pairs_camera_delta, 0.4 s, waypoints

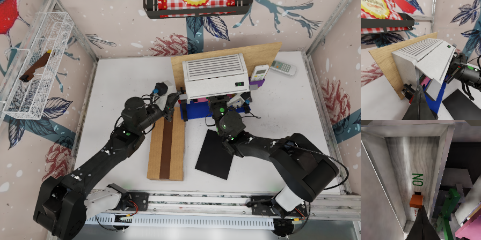R 122 -133 731, -20 -94 26, 7 25 97, 0. L -6 -90 701, 74 -57 35, 67 66 -33, 0. Camera 853, -8 -39 -92

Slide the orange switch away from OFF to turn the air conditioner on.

R: position x=+8 y=-2 z=-8 rotation rx=+0.8 ry=-0.1 rz=+1.6 | L: position x=+8 y=+11 z=+4 rotation rx=-0.6 ry=+1.1 rz=+3.7
